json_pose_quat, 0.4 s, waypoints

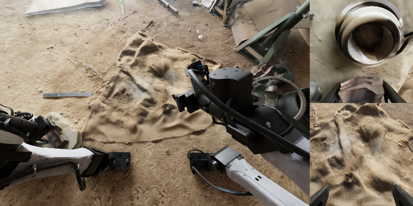R 251 -91 212, 67 35 -66, 46 -89 0, 91. L 99 469 80, -9 -11 -99, 80 -60 0, 60. Camera 48 21 589, 38 1 -93, 1 -100 0
{"right": {"position": [0.251, -0.091, 0.212], "rotation": [0.099, -0.884, -0.217, -0.402], "gripper": 0.091}, "left": {"position": [0.099, 0.469, 0.080], "rotation": [0.031, 0.891, 0.448, -0.065], "gripper": 0.060}}

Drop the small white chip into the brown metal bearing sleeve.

{"right": {"position": [0.248, -0.092, 0.215], "rotation": [0.101, -0.882, -0.219, -0.405], "gripper": 0.092}, "left": {"position": [0.118, 0.464, 0.148], "rotation": [0.031, 0.891, 0.448, -0.063]}}
